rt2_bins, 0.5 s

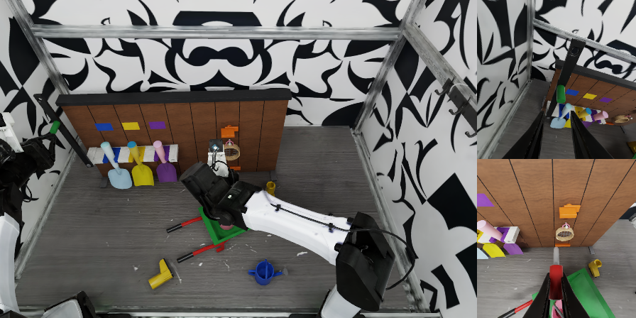R 339 -17 238, 86 3 -51, 4 -100 0, 16. L 351 404 343, 97 1 -26, 9 -95 30, 40. Camera -127 -58 870, 63 -2 -78, 0 -100 2

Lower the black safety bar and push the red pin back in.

0 128 128 128 128 128 128 250 128 128 128 128 128 128 148
